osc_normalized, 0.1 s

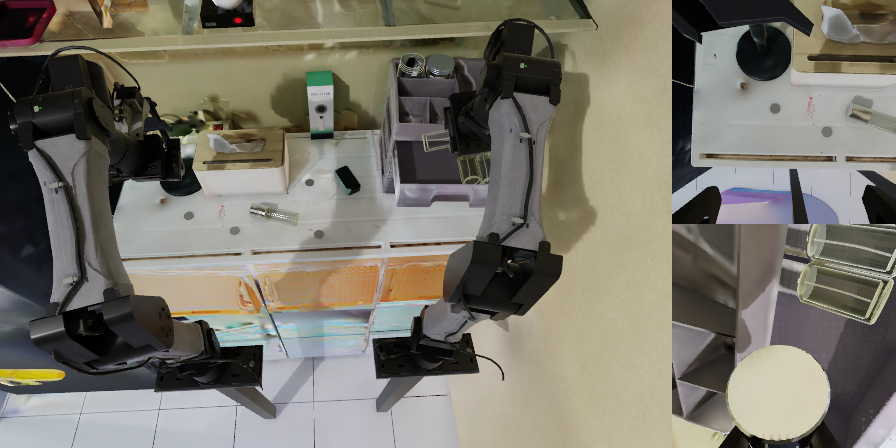R 321 -271 252, 48 5 -87, -87 -12 -49, 33. L 273 269 250, 45 -1 -89, 3 -100 3, 92. Camera -178 -23 779, 52 -3 -85, -6 -100 0

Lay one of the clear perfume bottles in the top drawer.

[0.030, 0.012, -0.065, 0.033, 0.026, -0.020, 0.41, 0.000, 0.000, 0.000, 0.000, 0.000, 0.000, -1.00]
